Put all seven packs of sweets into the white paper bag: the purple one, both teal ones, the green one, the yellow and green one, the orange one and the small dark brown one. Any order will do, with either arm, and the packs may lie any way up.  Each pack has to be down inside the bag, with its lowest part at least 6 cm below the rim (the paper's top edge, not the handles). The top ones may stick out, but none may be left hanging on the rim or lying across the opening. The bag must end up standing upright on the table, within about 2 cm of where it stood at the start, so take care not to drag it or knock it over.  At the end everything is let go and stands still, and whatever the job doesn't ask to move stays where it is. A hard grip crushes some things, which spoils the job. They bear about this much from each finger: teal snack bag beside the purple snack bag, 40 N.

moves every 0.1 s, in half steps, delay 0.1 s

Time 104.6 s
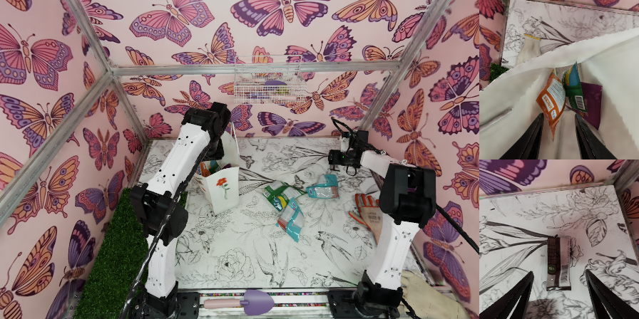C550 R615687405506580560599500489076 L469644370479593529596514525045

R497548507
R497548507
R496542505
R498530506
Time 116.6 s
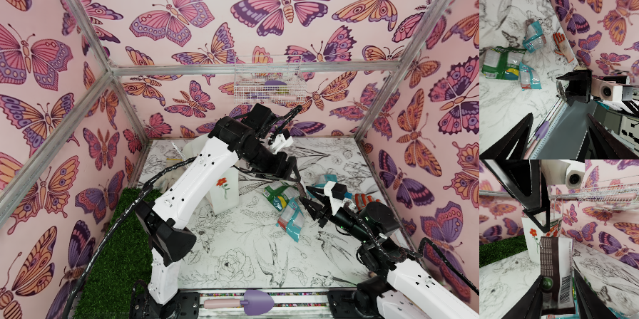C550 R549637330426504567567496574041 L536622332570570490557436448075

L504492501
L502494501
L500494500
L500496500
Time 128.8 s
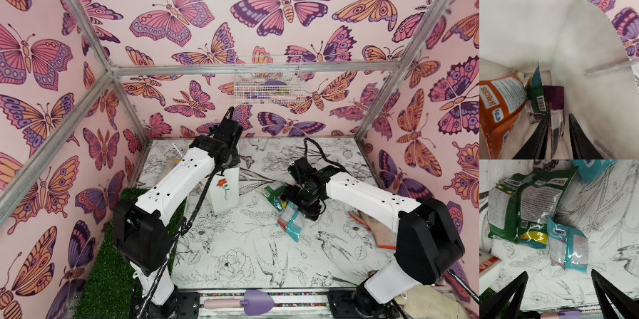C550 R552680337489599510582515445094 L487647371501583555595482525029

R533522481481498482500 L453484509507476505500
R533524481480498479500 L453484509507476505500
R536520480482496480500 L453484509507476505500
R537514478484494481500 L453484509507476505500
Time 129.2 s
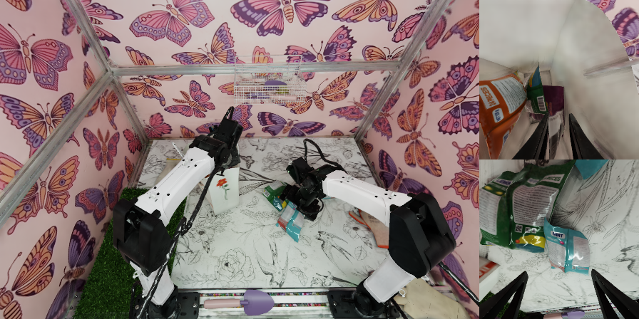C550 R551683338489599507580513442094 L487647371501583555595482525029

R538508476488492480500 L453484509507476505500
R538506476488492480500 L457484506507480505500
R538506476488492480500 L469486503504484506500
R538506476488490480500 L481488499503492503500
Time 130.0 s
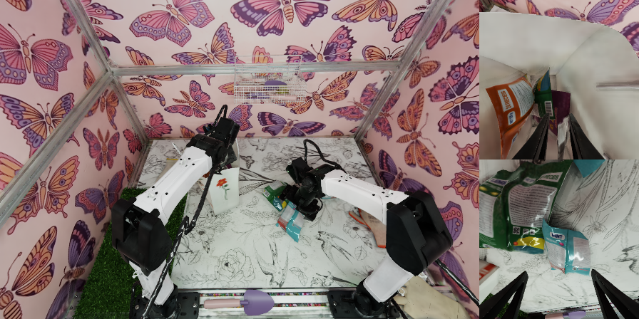C550 R552683338489599506580512441094 L482646372495582557593483533029

R538506476488490480500 L491490494
R538506476488490480500 L491490494
R538506476488490480500 L491490494
R538506476488490480500 L491490494
R534506479490490483500 L491490494
R529506481491492484500 L493490495
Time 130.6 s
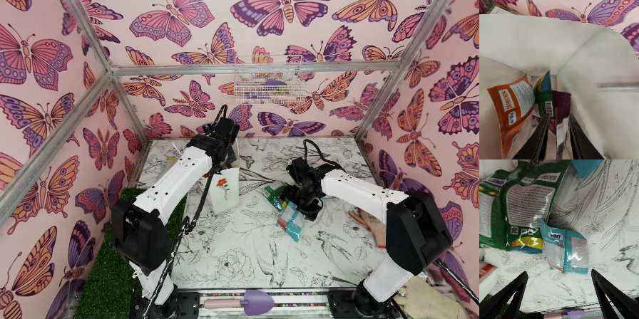C550 R553683337491599505581510442094 L482646372494582557593483533029

R521504485494494489500 L494490493
R516502487495496491500 L496492494
R513502488495496491500 L498492495
R513502490497498492500 L498492495
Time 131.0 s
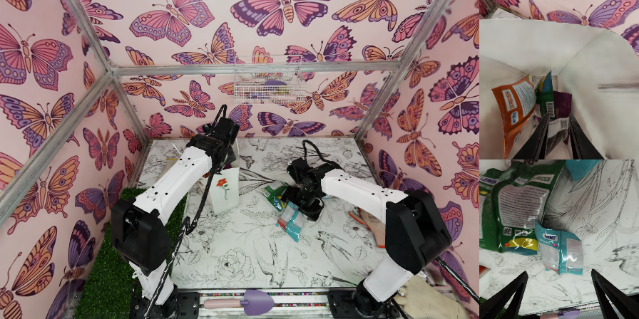C550 R554684337493600503582507443094 L481646372493581558593484534029

R513502490497498492500 L498492495
R513502490496498494500 L498492495
R513502490496498494500 L498492495
R511502489496498494500 L498492495
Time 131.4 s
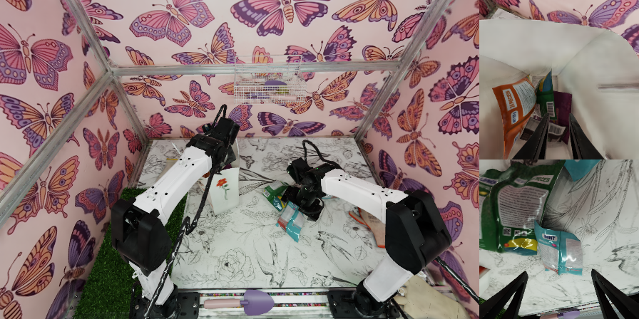C550 R554684337494600503582507443094 L481646372493582557593484534029

R511502489496498494500 L500492496
R511502489496498494500 L500492496
R513502490496498494500 L501496498
R511502489496498494500
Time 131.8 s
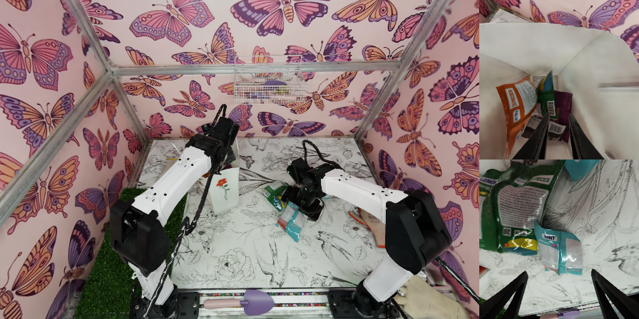C550 R554684337494600503582507443094 L481645372493581558593484534029

R510502491496498494500
R510502491496498494500
R510502491496498494500
R509502493498498495500
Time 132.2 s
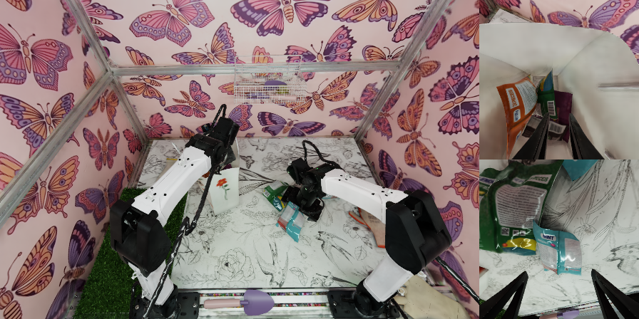C550 R555684336494600503582506443094 L481645372493581558593484534029

R509500493498498495500
R509502493498498495500
R494512487498498495500
R481524482498498495500
R485542483
R491558484
R503564486495502496500
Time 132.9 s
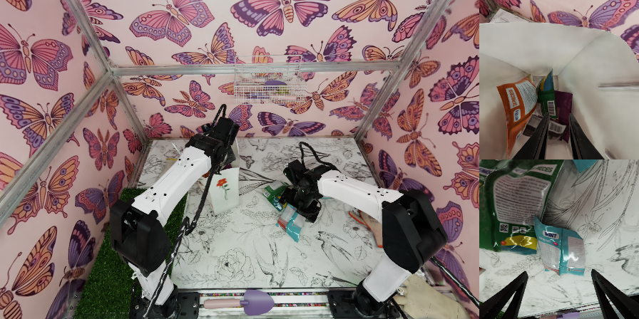C550 R552686336495600503583506444094 L481645372493582557593484534029

R507560488
R506544491
R506536491
R506532490
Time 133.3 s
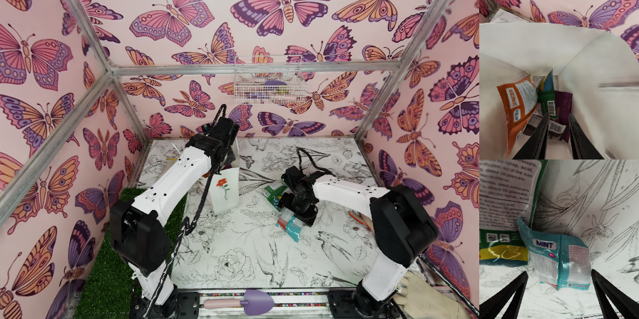C550 R552694335495600502583505444094 L481645372493582557593484534029

R507534488
R509534484496500494500
R509530484496500494500
R511530483496500494500
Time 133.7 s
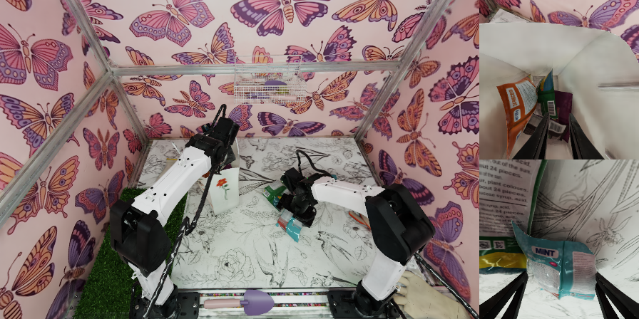C550 R552697336495600503583506444094 L481645372493582557593484534029

R509530484
R509530484
R508526486
R507526483
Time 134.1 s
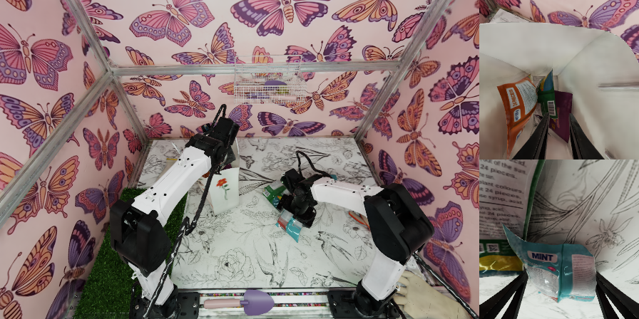C550 R552697336495600503583505444094 L481645372493582557593484534029

R506526485
R507526483
R506526485
R509526484
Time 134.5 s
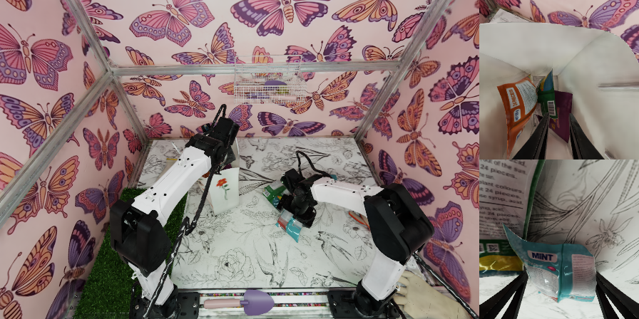C550 R552697336496600503583505444094 L481645372493582557593484534029

R506526485
R506526485
R506526485497500497495
R507526483497500497495
R506526485497500497493
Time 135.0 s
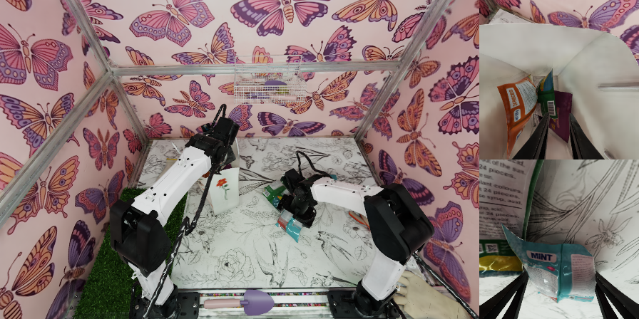C550 R552697335496600502583505444091 L481645372493581558593484534029

R503526486496500499493
R503524488496500499493
R500524489498500499493
R500524489497500501493
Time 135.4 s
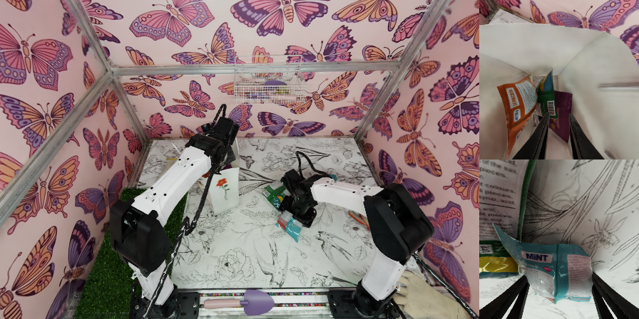C550 R553698335497600502583503444082 L481645372493581558593484534029

R500524489497500501493
R500524489497500501493
R499524491497500501506
R499524491
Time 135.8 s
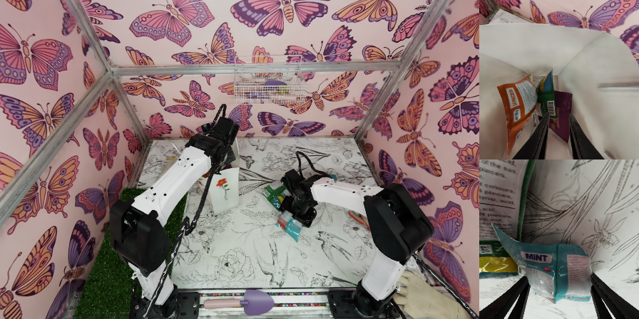C550 R553698335497600502583503444080 L481645372493581558593484534029

R499524491
R499524491
R499524491
R497524490
R498524488
R499524491
R500524489
R499524491
R500506489 L502474494501502496500
R500488489 L504450489503504493500
R495442491498502506500 L510430480507504488500
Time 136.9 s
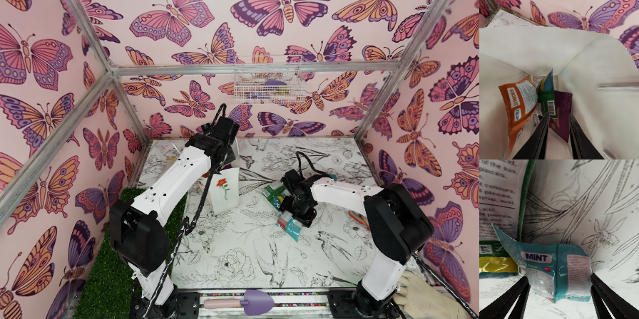C550 R553698335497600502583503444080 L481642372493581558592483534029

R492394493496504511500 L516424470509506484500
R487354495498506516500 L530426452508506480500
R488334491496506520506 L543428440509508478500
R490356483492508520500 L555442434512510477506
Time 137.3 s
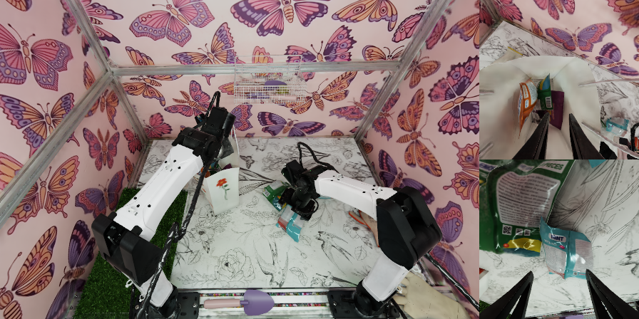C550 R550684338491600504582510444076 L482629368499576565591474532029

R500500500500500500500 L500500500500500500506
R500500500500500500506 L500500500500500500500
R504514495 L497524514494498504500
R501490503 L509522504494502504500
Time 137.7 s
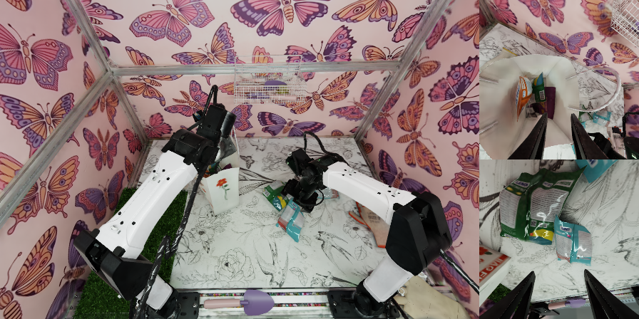C550 R549675340487599505580514442070 L484621363504572569590467529034

R500488500502500501506 L509520506495502502500
R501492496 L509520506
R500492496 L510518508
R500492496500500500514 L510518508
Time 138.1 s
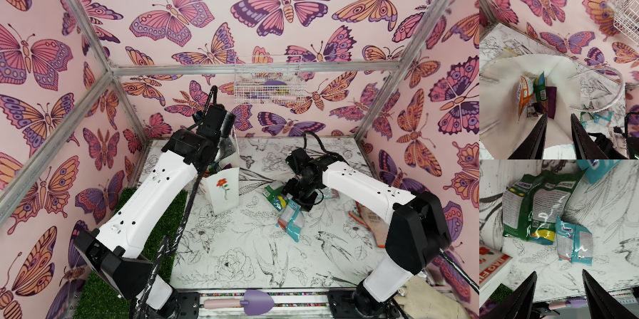C550 R549675340487599506580514442067 L484621362504573569590467529034

R500492496500500500510 L510518508
R501492496 L510520508
R501492496 L508520507
R500492494 L508520507
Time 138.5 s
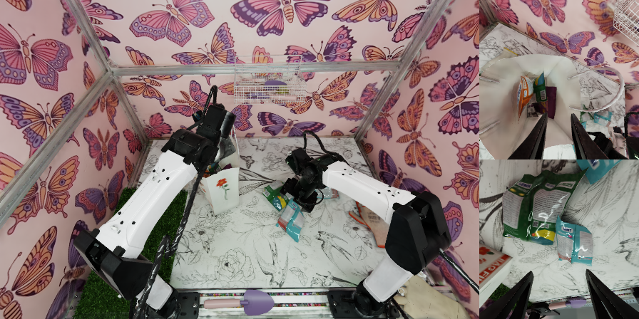C550 R549675340487599506580514442077 L484621362504572569590467529034

R500492494 L508520507
R500492496 L508520507
R501494496 L508520507
R501494496 L508520507
R500494494 L508520507
R500492494 L509518506
R500494494 L507514505
R501494496 L506508502
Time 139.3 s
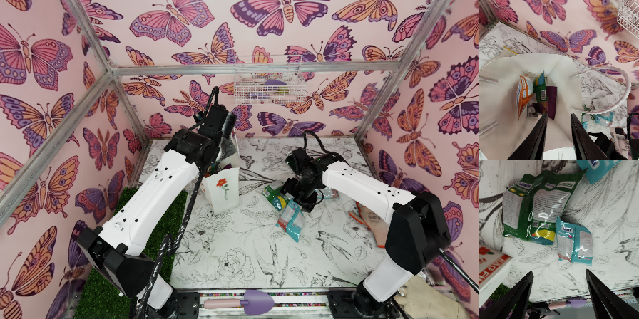C550 R549675340487599506580514442077 L484623363503574568590469530034

R501494496 L506504502
R502494494 L506504502
R500492494 L504504501
R500494494 L504504500
R500494496 L504504500
R500494494 L504504500
R500492496 L504504501
R501494496 L504504501
R502494494 L506504500
R502492494 L504504500
R500494494 L504504501
R500494494 L504502501
R500494494 L504504501
R501494496 L504504501
R502494494 L504504501
R501494496 L504504501
R500494494 L504504501
R502494494 L504504501
R501494496 L504504501
R509516478497498492509 L504504501
R513536462493496484509 L504504500
R516540459491498484506 L503504499
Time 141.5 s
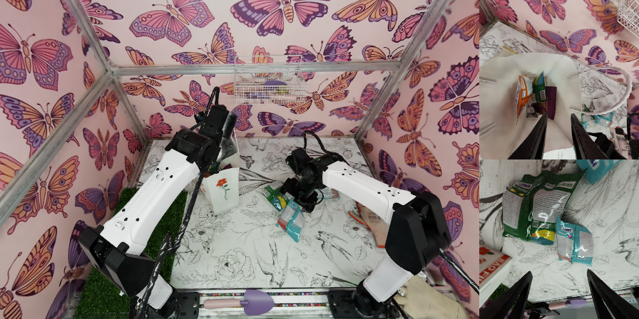C550 R549675340487599506580514442083 L485623363504573568590468530034

R516544459493498484507 L503504499
R514542469494498487507 L503504499
R516544472496500488500 L503504499
R512536477496500488500
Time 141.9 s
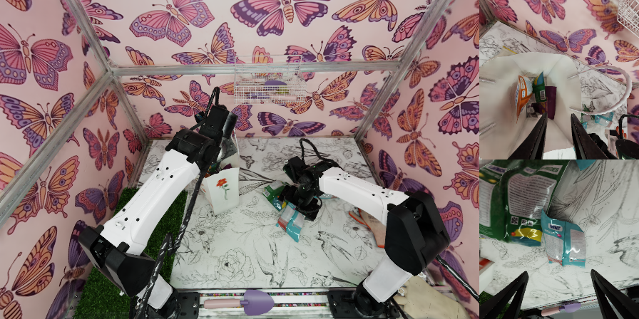C550 R551681335493600502582506443092 L485623363504573568590468530034

R509534482497500490500
R508532486497500492500
R508536486497500492500
R509536484497500492500
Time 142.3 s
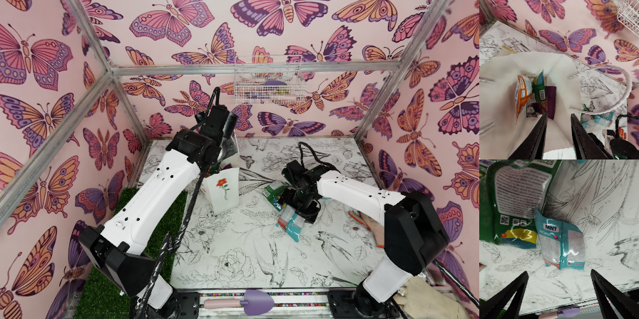C550 R551684334495600502582505444092 L485623363504574568590468529034

R509536484497500492500
R509534484496500494500
R508530486496500494500
R508524486496500494500
